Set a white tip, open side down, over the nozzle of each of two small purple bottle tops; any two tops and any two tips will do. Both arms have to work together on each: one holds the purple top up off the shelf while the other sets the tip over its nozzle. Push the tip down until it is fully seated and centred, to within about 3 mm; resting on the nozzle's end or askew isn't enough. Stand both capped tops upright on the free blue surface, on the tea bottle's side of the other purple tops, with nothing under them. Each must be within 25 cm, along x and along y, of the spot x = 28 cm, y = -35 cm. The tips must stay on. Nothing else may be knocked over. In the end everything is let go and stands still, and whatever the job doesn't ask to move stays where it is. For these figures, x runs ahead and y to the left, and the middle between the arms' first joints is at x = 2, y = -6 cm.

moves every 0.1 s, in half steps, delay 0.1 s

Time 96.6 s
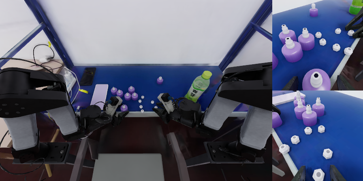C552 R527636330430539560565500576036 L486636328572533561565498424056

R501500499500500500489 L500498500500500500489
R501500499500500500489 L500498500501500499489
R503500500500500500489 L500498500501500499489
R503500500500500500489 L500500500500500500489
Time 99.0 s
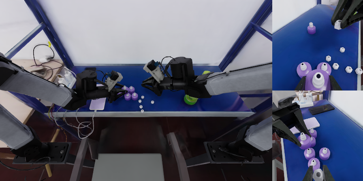C552 R507606346415542532536502593016 L489619347586535536539499408032

R457472515507472505500 L525490510504534496500
R464472514507476505500 L521492505504528496500
R468474513507480505500 L518490505504524496500
R474478513507482505500 L515492505504520496500
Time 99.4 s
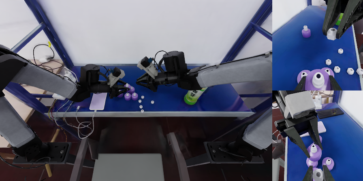C552 R503605348412542523526502596016 L491619350590534526528499404032

R475484512507484505500 L511494506504518496500
R477484513507484505500 L512494508503518497500
R475484515507484505500 L512496508503518497500
R480482513507486505500 L511494506504516496500
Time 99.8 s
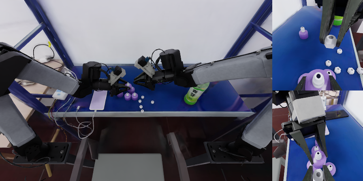C552 R499605348410541517520502598016 L492619351592534520522499402032

R485482511507490505500 L508494503504512496500
R490482509506494503500 L506496500503508497500
R491480511506496503500 L507496499500506497500
R491480511506496503500 L506496500
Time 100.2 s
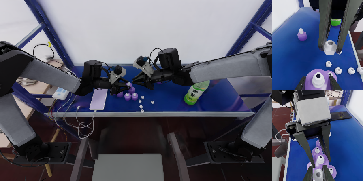C552 R498605349410541514516502599016 L493619352593534517518500402032

R493482510506496503500 L506496500
R494486508506496503500 L504496502
R498494504
hold
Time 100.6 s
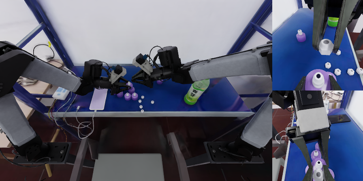C552 R497603350409539514515500599016 L493619352593533515516499401032

hold
hold
hold
R491500511 L504500507
R484500518 L508500512
